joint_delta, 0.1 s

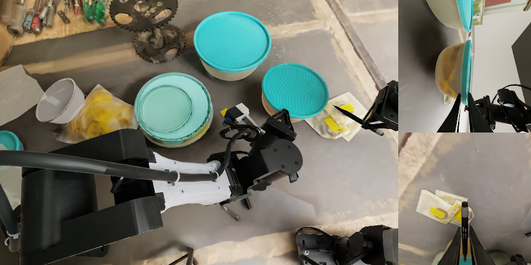R joints -15 96 69 -63 -3 102, 284 -380 92, 0 6 -100, -89 45 2, 12. L joints -70 129 70 42 -41 -98, 289 -178 103, 86 -46 -21, 16 -15 98, 10. Camera 56 -3 551, 38 4 -93, 5 -100 -2

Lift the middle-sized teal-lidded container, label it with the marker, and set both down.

R500500500500500500488 L498474504503501506490
